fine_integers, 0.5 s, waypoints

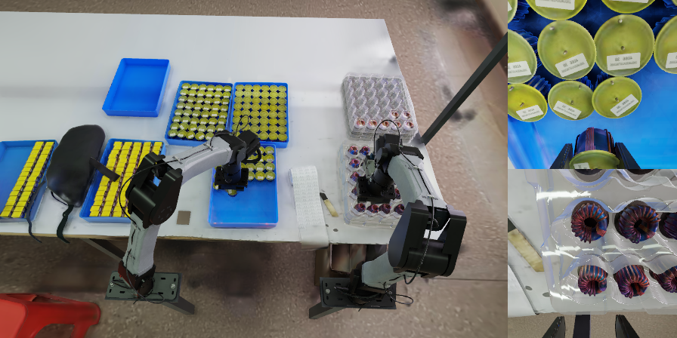R 255 -349 74, -2 1 -100, -4 -100 -1, 39. L 303 69 25, -5 3 -100, -3 -100 -3, 34. Camera -136 -14 913, 51 1 -86, 3 -100 0
25524,-34899,7381,-31337,701,253,3911,30285,6909,2531,-31107,501,745,3369

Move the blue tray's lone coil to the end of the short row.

25553,-34909,7400,-31335,580,200,3794,31101,5860,5115,-30635,6644,16,2258
